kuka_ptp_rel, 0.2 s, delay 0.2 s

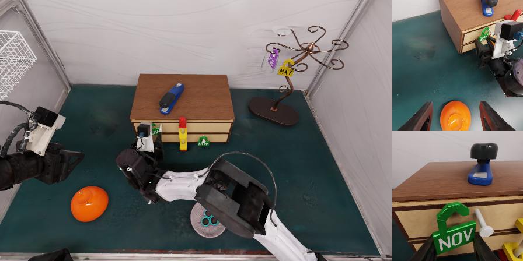R joints 62 140 92 32 64 15, 404 125 105, 99 -8 -11, -8 -100 -1, 42. L joints 15 50 55 -53 27 27, 249 294 237, 69 -28 -67, -38 -93 0, 56. Camera -20 -4 688, 61 -3 -79, 0 -100 3

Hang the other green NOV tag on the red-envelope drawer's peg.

R: PTP_REL {A1 -0.50, A2 -1.07, A3 -2.16, A4 1.18, A5 -0.47, A6 -0.27}
R: GRIP(38.1)
L: GRIP(56.3)
